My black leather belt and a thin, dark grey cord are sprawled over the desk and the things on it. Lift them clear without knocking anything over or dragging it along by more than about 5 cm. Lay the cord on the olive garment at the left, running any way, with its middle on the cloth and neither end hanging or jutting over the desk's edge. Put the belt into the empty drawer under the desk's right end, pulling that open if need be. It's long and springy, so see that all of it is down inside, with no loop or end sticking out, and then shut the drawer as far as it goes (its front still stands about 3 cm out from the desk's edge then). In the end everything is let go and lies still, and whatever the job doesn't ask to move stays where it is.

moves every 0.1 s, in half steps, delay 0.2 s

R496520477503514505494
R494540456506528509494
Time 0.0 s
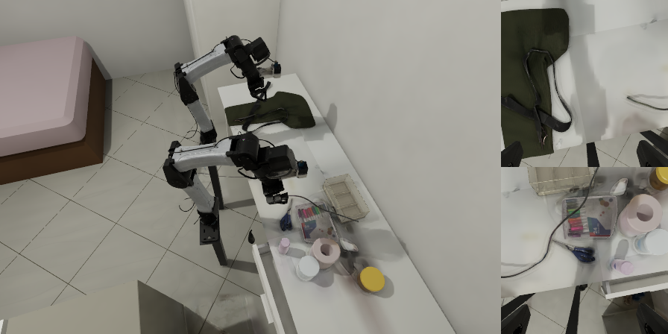C556 R530690356546589505512499401095 L516691477545589503510499400095

R492542454506528509500
R493542452508532510494
R493542448509536508494
R494536454507532505500
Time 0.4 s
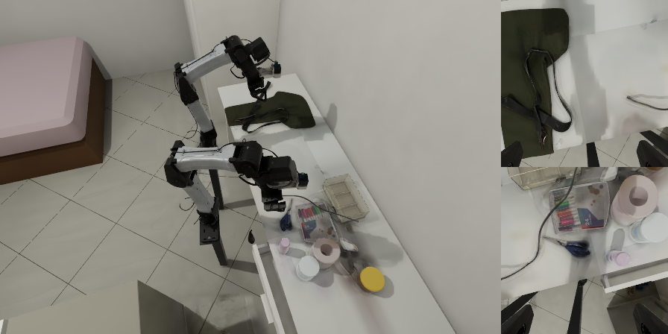C556 R529695351541591502503501400089 L516691477545589503510499400095

R493542452509536508495
R496546446508538510495
R496540455507534507500
R495548450508536510494
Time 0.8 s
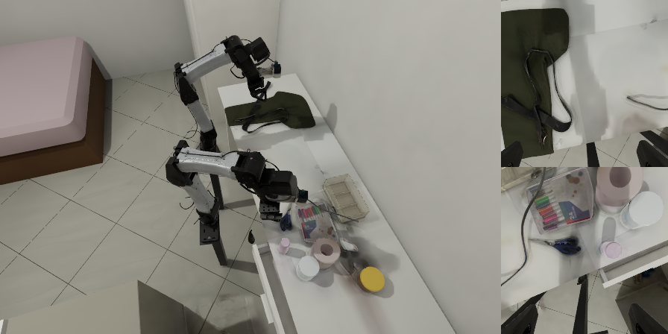C556 R527701343538593499487504401082 L516691477545589503510499400095

R494552446510538512494
R495544452508534510500
R495550448508536512494
R491552448508538512494
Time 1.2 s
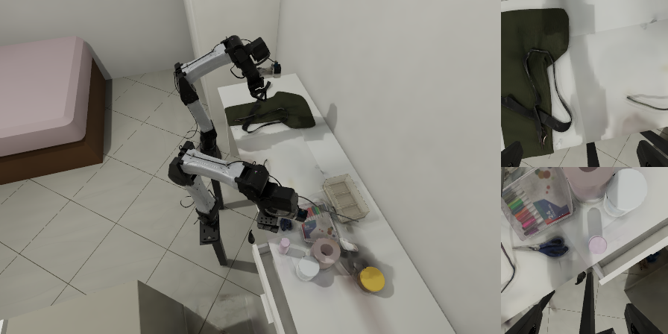C556 R526709334532595496467507406074 L516691477545589503510499400095

R490544453508534510500
R490550447508538512494
R490554445510540514494
R490546453508534512500
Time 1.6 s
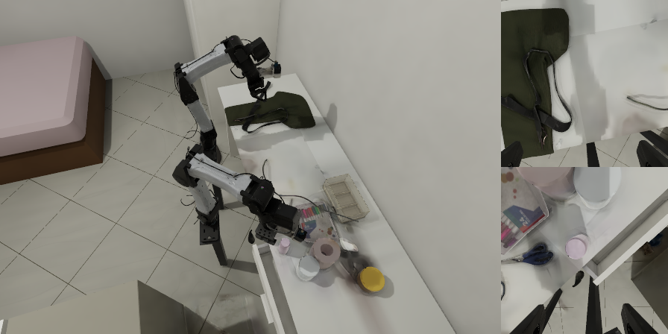C556 R525716326526596495451508413067 L516691477545589503510499400095

R489552449508536514494
R488554447508540514494
R488546455508534512500
R485552450508538514495
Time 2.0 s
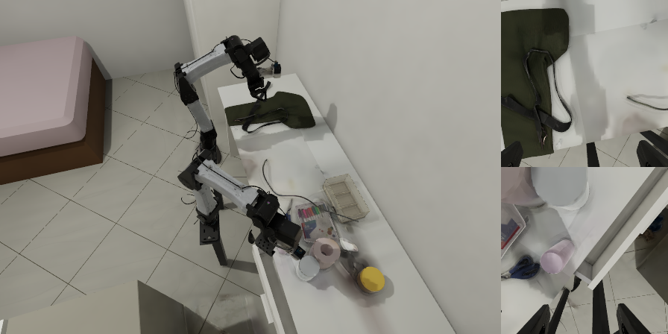C556 R525723319520598495438509422060 L516691477545589503510499400095

R486554446510540514495
R486546455508534514500
R485550448508538514494
R488546445506540513494
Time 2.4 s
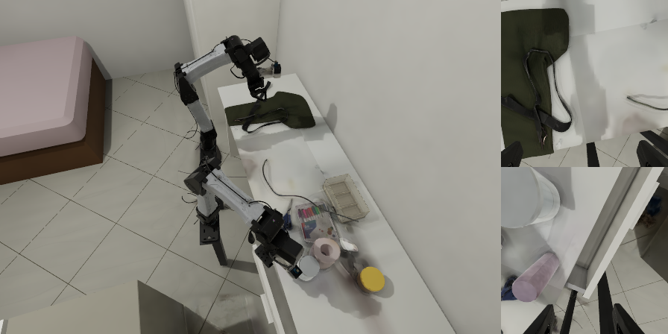C556 R523732310513599496423507436053 L516691477545589503510499400095

R491534451504534511500
R490540447506538513494
R489546449508544514494
R489562451506538513495
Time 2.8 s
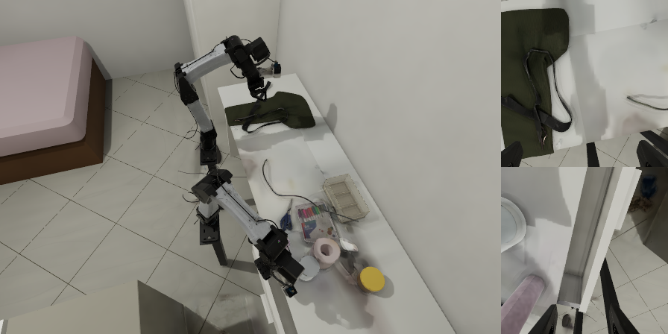C556 R522739303507600498414505449047 L516691477545589503510499400095

R487578459504530511500
R487574471502520509500
R489572484501514506500
R489566494501510506500
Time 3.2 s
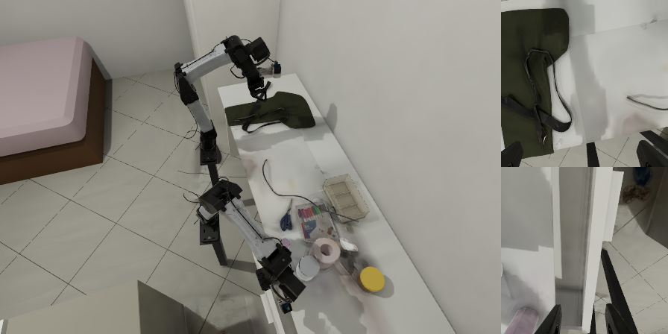C556 R521748295502600500407502464040 L516691477545589503510499400095

R490560498501506506500
R490552498501504504500
R490540500501504504500
R487536502503504505500
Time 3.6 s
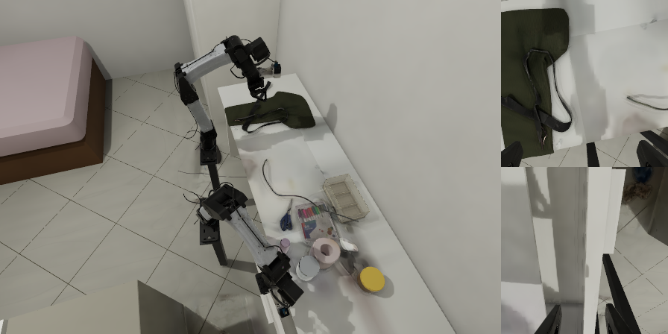C556 R521758294501600500405501468040 L516691477545589503510499400095

R487532502503504507500
R487532504505504507500
R484532507505504507500
R482532507505504507500
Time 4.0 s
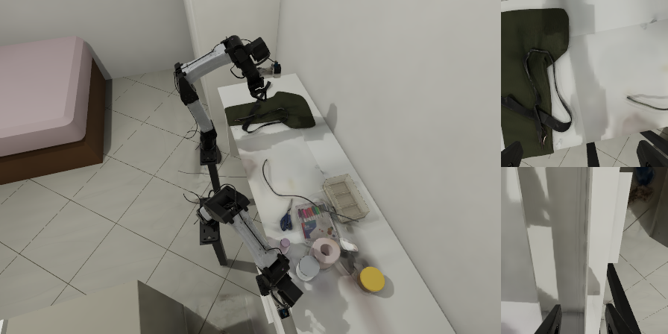C556 R522762293502600499405502468040 L516691477545589503510499400095

R482532509505504507500
R482528507505504507500
R482522507505504507500
R482516507505504507500
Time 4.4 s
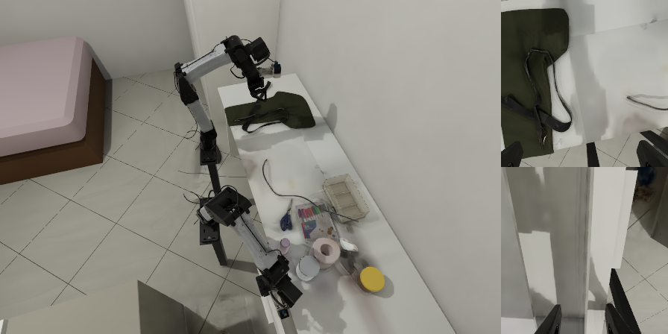C556 R522765293502600499405502468040 L516691477545589503510499400095

R482514509505504507469
R482514509504504509469
R492512513507502505484
R497512514508500501493
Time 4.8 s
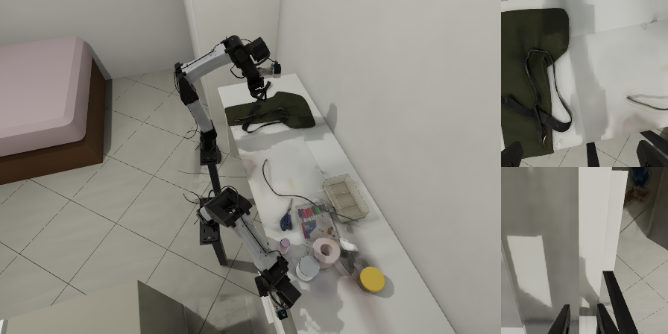C556 R520766292500600498405499469021 L516691477545589503510499400095

R500512512506502501493
R498512512506500501493
R498512512506500503490
R498510512506500503490
R498510512506500503490
R498510510506500503490
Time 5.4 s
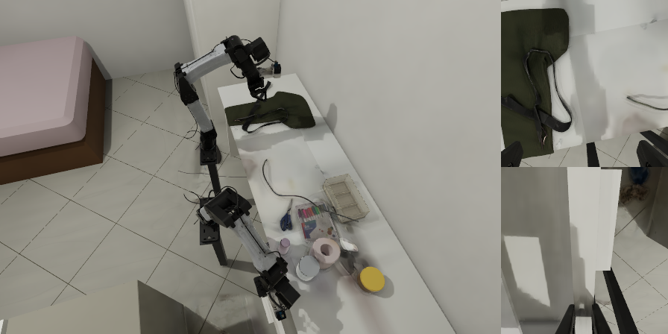C556 R520766292499600498405499470017 L516691477545589503510499400095

R498510510506502503490
R498510510506500503490
R498510510506500503490
R498510510
R498510510
R498510510
R498510510
R498510510
R498510510
R469510502
R440510493
R438510495
R413512488506500503490
R397510483505498505490
R388510479505498505490
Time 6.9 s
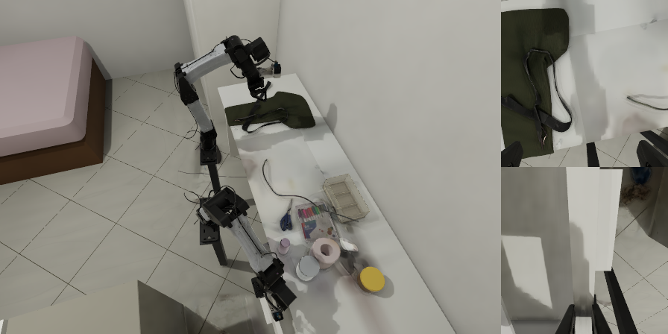C556 R517766291502600499405501470017 L516691477545589503510499400095

R411510485505498507490
R413510486505498507490
R411510485503498505490
R398510481503498505490
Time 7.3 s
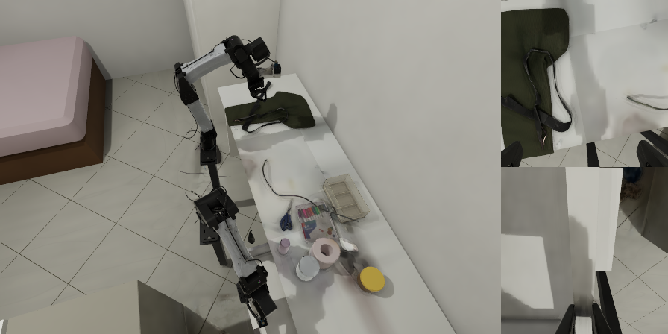C556 R504766287502600500405501470017 L516691477545589503510499400095

R413510486503498505490
R411510485503498507490
R411510485501498506490
R402510482
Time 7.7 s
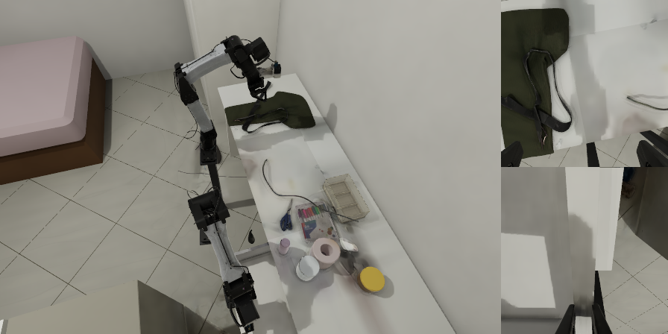C556 R493766283502600500405502470017 L516691477545589503510499400095

R415510486
R411510485
R409510485
R402510482503498505490
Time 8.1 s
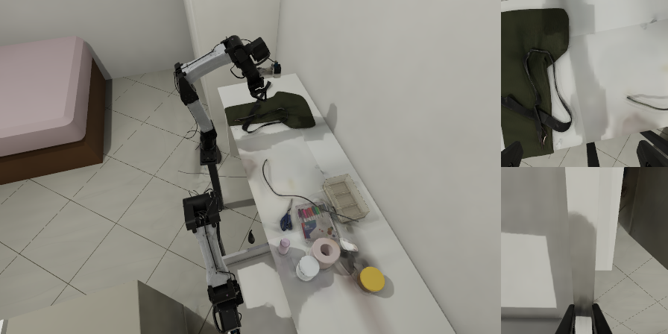C556 R482766280502600501405502470017 L516691477545589503510499400095

R417510487503498505490
R415508484503498505490
R421510485503498505490
R423510488503498505490
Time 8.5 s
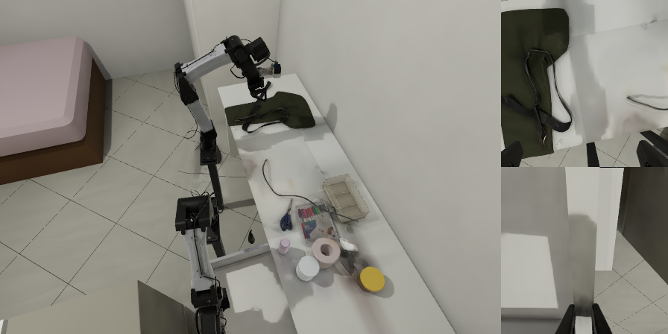C556 R472766277502600500405502470017 L516691477545589503510499400095

R427510488503498505490
R439510491503498505490
R448510494503498505490
R454510495503498505490
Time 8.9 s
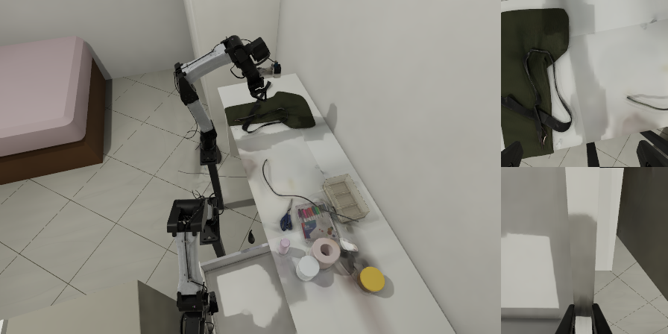C556 R462766274502600500405502470017 L516691477545589503510499400095

R458510498503498505490
R460510499
R462510499
R462510499
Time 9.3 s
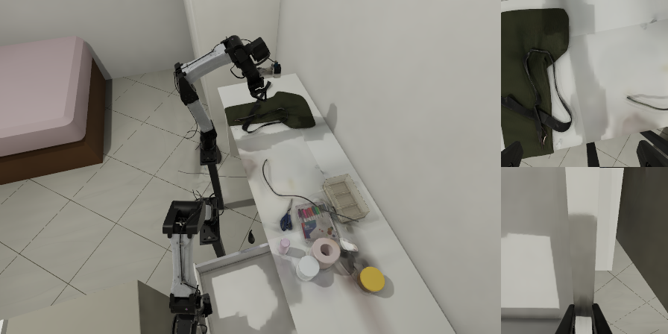C556 R457766272502600500405502470017 L516691477545589503510499400095

R462510499
R465510500
R471510501503498505524
R477510504503498505524
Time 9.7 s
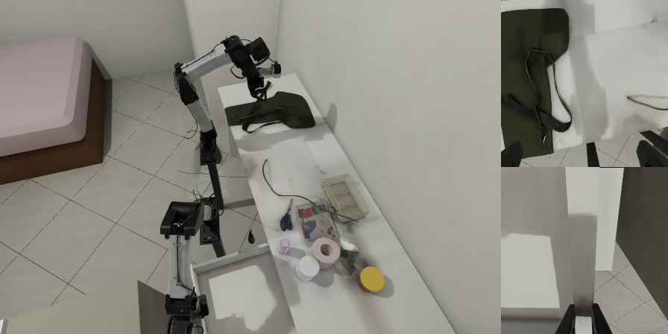C556 R455766271502600500405502470017 L516691477545589503510499400095

R479508502501498504517
R486492497497496504500
R489486494495496503500
R491486496
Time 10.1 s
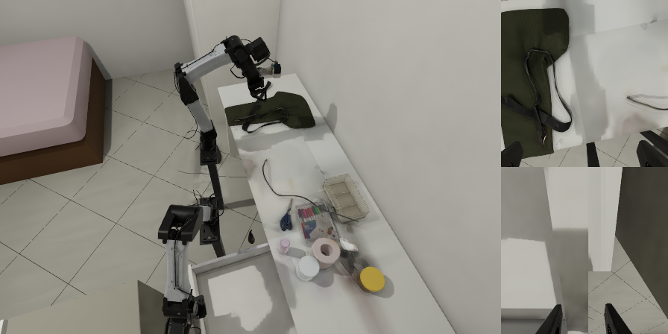C556 R452769272502600503404502471039 L516691477545589503510499400095

R494488497
R497488495
R499488496
R501488496
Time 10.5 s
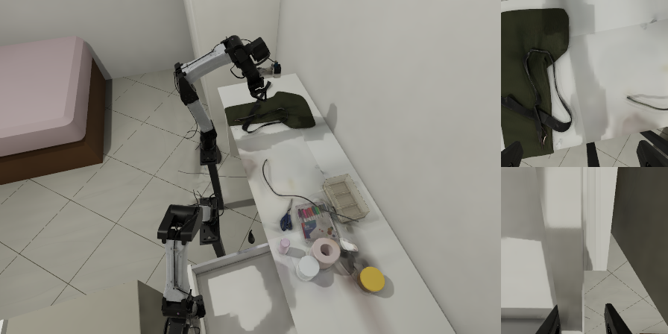C556 R451769272500600503405501470039 L516691477545589503510499400095

R500490498
R500496498
hold
hold
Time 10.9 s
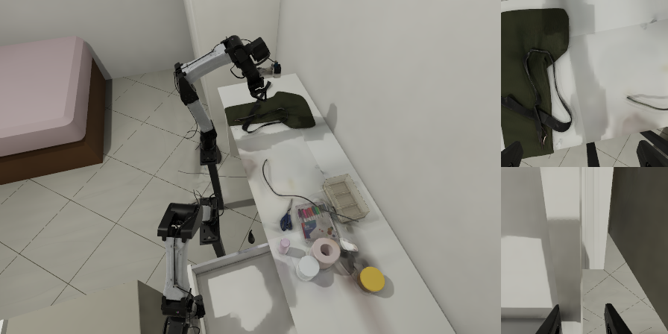C556 R451768272500600501405500469039 L516691477545589503510499400095

hold
R502472502
R502442502
R502414500
R501420494
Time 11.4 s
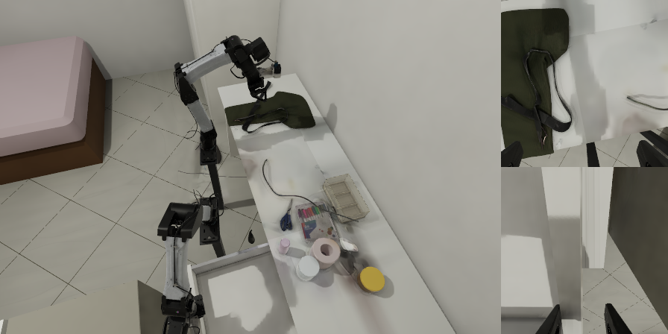C556 R451767272500600502405501469039 L516691477545589503510499400095

R510420502
R519424516
R529416520506500499500
R526430515
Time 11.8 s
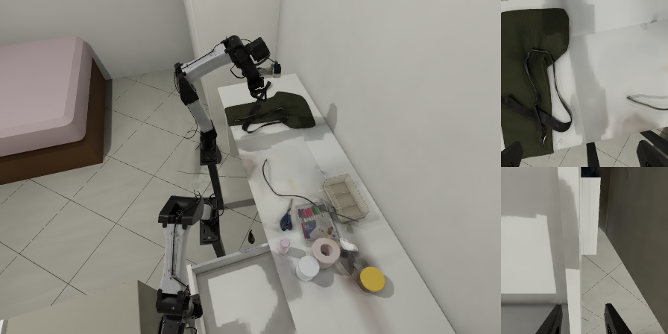C556 R451756270500600499405499469039 L516691477545589503510499400094

R543436518502494500500
R558446525502488498500
R573444526502482498500
R558450517498486498500
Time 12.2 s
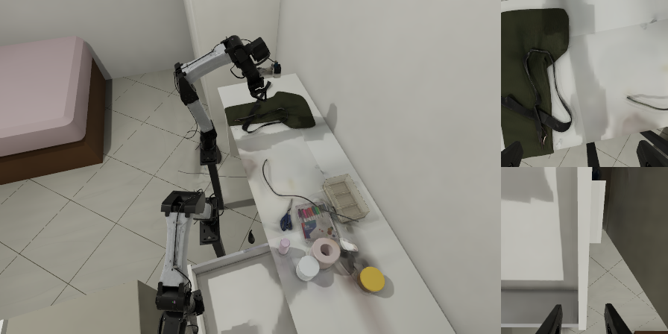C556 R454745272500600499405500468039 L516691477545589503510499400094

R560454515496488499500 L489498514500492500495
R565462520498486500500 L479496527500484500495
R579462523498484498500 L468494539500478500500
R566466516496486497500 L470494531500482500500
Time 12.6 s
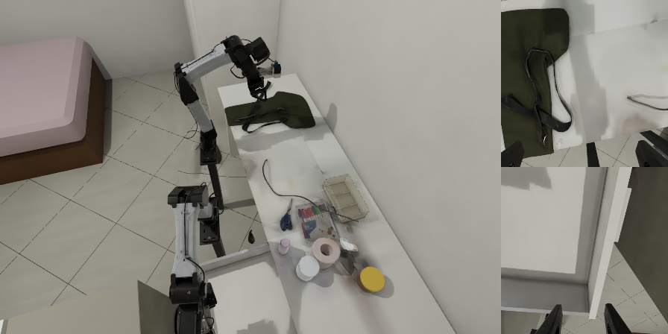C556 R464738275500600499409499459039 L516691477545589503510499400093

R566466518496488497500 L464494528500480500494
R569464521494488497500 L460494527500480500494
R579462523494486497500 L455496534500476500500
R568468519496488497500 L461498525500480502500
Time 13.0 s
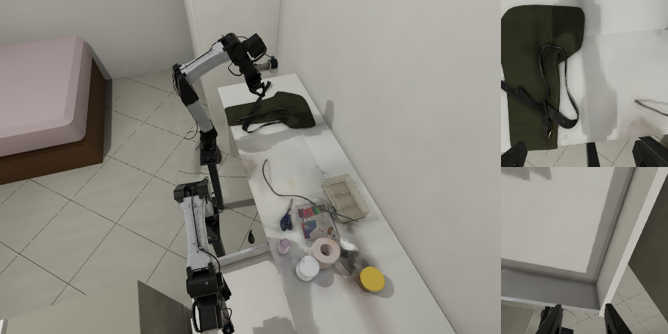C556 R475734279500600498414499449039 L513690484545589509521499402087

R565468522496490497500 L463500526500480502494
R566472527496490497500 L462500528500480502494
R575468534494488497500 L457500535500474502500
R566470529494490497500 L463500524500480502500
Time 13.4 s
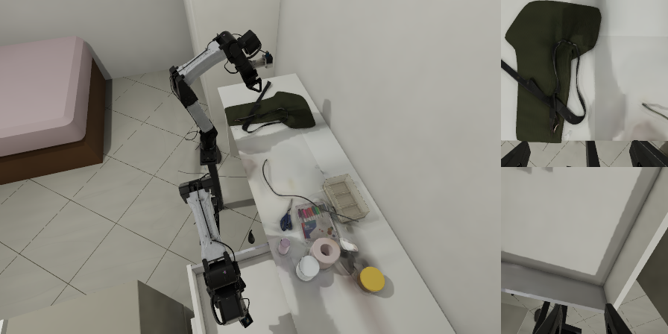C556 R485731281501600496419498442039 L509689489545588514530500404083

R564472530494490497500 L463500524498480502494
R565474534497488495500 L461500525498480502494
R574474542497486495500 L455500532498476502500
R561476534497488495500 L465498522498482502500
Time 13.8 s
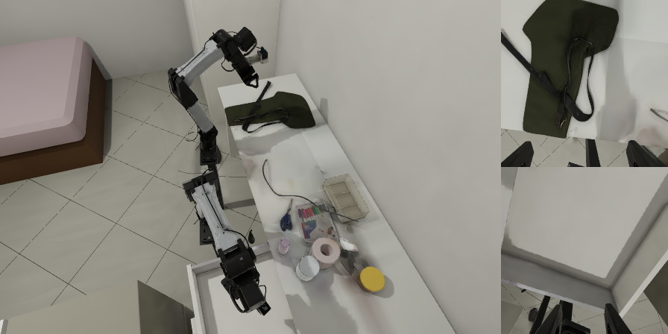C556 R497727288502600495425498434039 L503688496543588520542500409076

R560476536497488495500 L466496520498482500494
R562478540499488496500 L465494524500480500494
R572478550499486494500 L460492531500476500500
R561480542499488496500 L467492522500482500500
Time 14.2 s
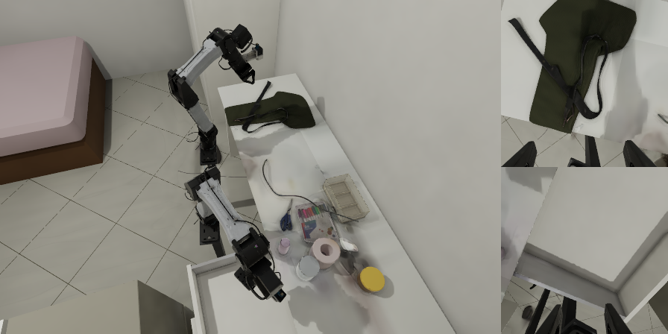C556 R506726293504600494431498428039 L499689500541588524550500413072

R557484543499490496500 L467490522500480498495
R559484546499490496500 L467488526500480498495
R567486555499488494500 L463486534502476498500
R559488546499490496500 L471486525502482498500
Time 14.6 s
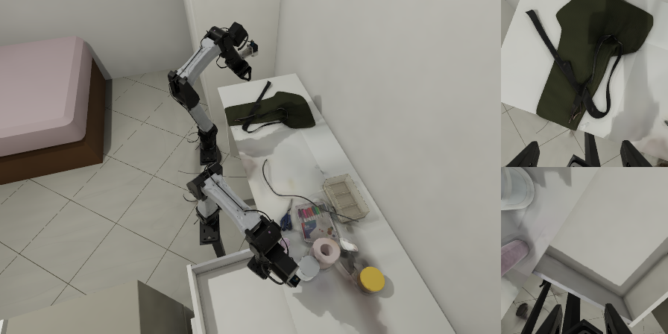C556 R516724301505600494439499421039 L494689506537588528560500420067

R556490547499490496500 L473488525500482498494
R558490549501490496500 L470490531500480498494
R564492559501486496500 L466490538500474498500
R556496549501488496500 L474492530500480500500
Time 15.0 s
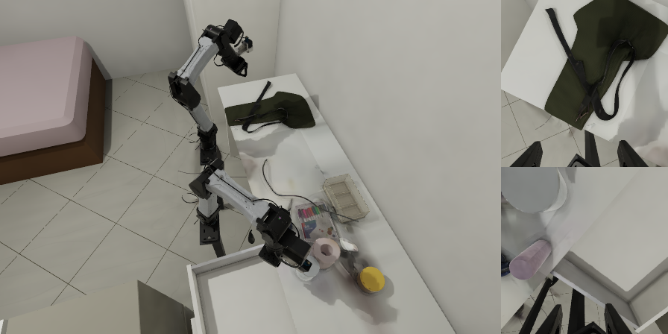C556 R525722310508600494446499416039 L489687511535588533568501427062

R552504550502490498500 L476490530500480500494
R555508555502490498500 L471490533500478498494
R563506565502486498500 L464490540500476498500
R555506555500488498500 L472492529500480498500
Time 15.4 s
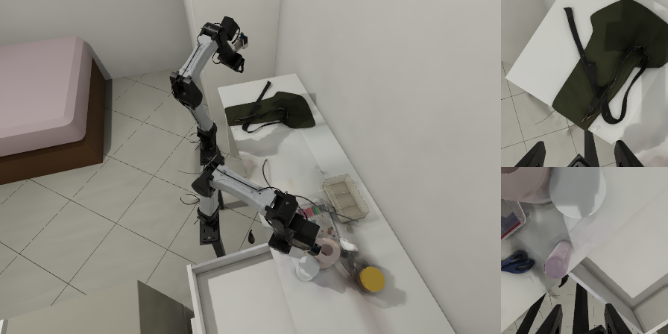C556 R532720319510599494454499411039 L485687516531588537576500435057

R553506555502490498500 L476490532502480498494
R552506559502490498500 L473488534502480498494
R559506568502488498500 L468486543502474498500
R548508558502488498500 L473488536502480498500
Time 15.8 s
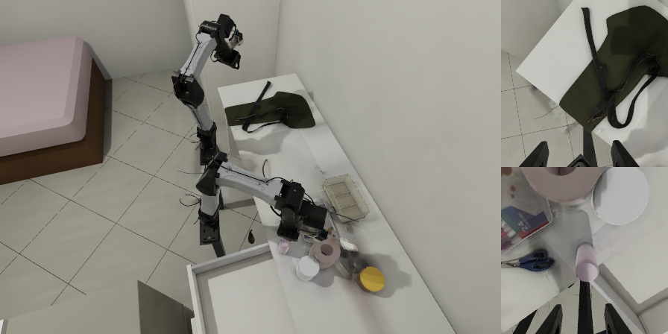C556 R539721328511599495462500407039 L480686521528588539582500443052

R546508559502490498500 L486492520502488498500
R545510565503490496500 L494492509502494498500
R553508577503488496500 L497492506
R545510565503488496500 L497492506
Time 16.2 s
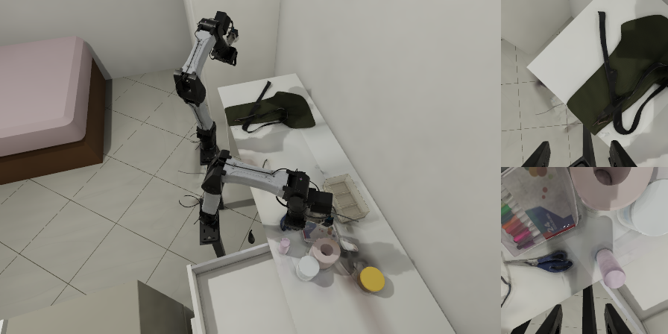C556 R545721338512599497470500404039 L476686526524588542587500450050

R545510565503490496500 L497492506
R542510569503490496500 L497492506
R548510582503488496500 L499492506
R544510569503488496500 L499492504
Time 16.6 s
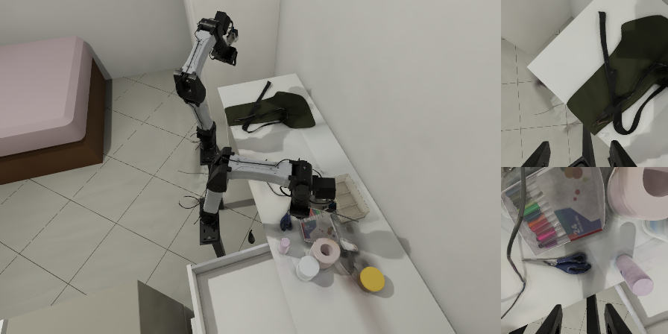C556 R549721348513599498478501402039 L476686526524588542587500451050

R542512569503490496500 L501496504
R542514571503490496500
R545514584503486496500
R541512573503488496500
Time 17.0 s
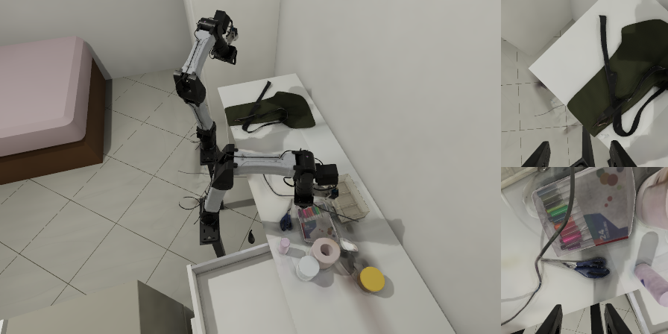C556 R553722360514599500487502401039 L476685526524587543588500452050

R537514574503488496500
R537516576503488496500
R538518589503486494500
R535518576503488496500
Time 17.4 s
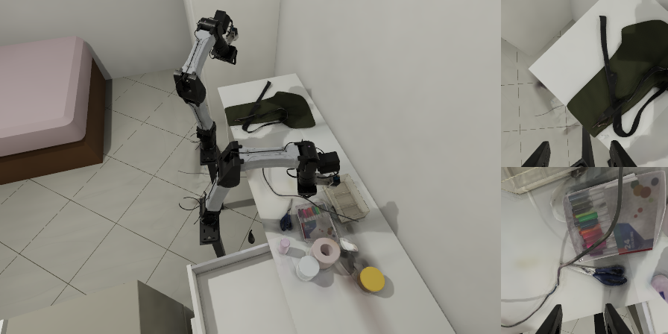C556 R557722370515599501495502400039 L476685527524587543588500452050

R530520577503488496500
R530520579503490496500
R532522591503486494500
R528520578503490496500
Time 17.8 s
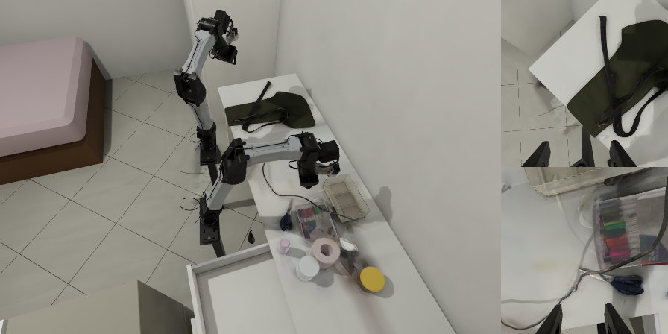C556 R560724383516599503505503400039 L476685527524587543588500452050

R524524580503490496500
R524526580505490495500
R524528592505488495500
R522526579505492495500
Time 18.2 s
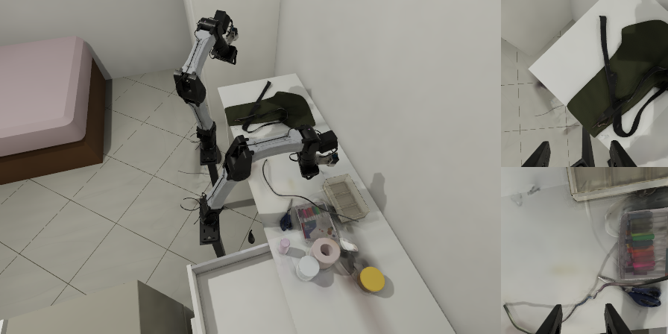C556 R562726394517598505512503401039 L476685527524587543588500452050

R519528585505490495500
R515530584505490495500
R515532596505488495500
R513530582505492495500
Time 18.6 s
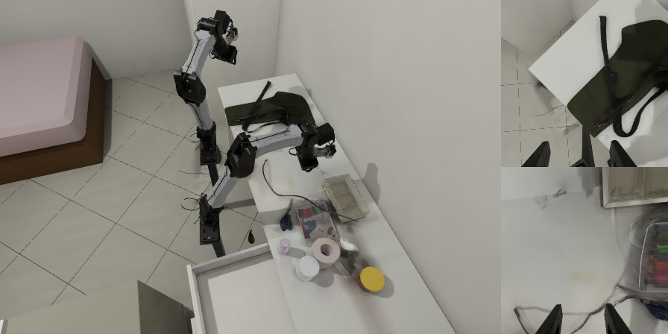C556 R562729405518598508520504402039 L476685527524587543588500452050

R511532585505490495500
R509532585505490495500
R506536597505488495500
R507534583505490497500
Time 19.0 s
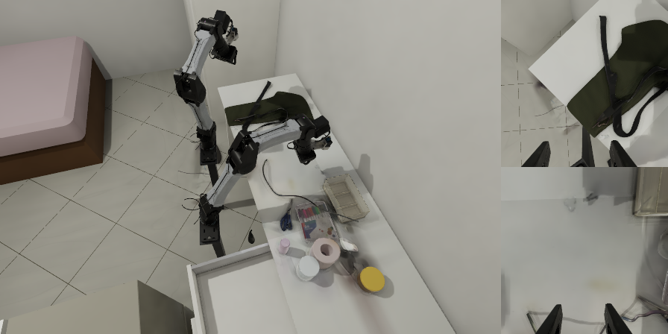C556 R562732417519598510527505404039 L476685527524587543588500452050

R501534584505490497500
R497534583505490495500
R493536594507488493500
R495532580507490495500
